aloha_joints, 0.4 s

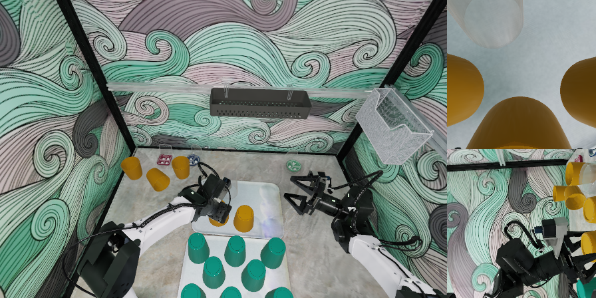R joints -3 78 40 36 -65 90, 345 -167 271, 46 89 -1, -2 0 -100, 92. L joints -34 99 70 -33 -1 -4, 352 70 102, 42 -26 -87, -51 -86 2, 73. Camera -46 39 852, 69 3 -72, 5 -100 1
[-0.593, 1.725, 1.229, -0.568, -0.023, -0.063, 0.79, -0.045, 1.364, 0.707, 0.633, -1.141, 1.578, 0.99]

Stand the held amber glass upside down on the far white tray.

[-0.594, 1.758, 1.226, -0.574, -0.040, -0.065, 0.35, -0.045, 1.364, 0.707, 0.633, -1.141, 1.577, 1.00]
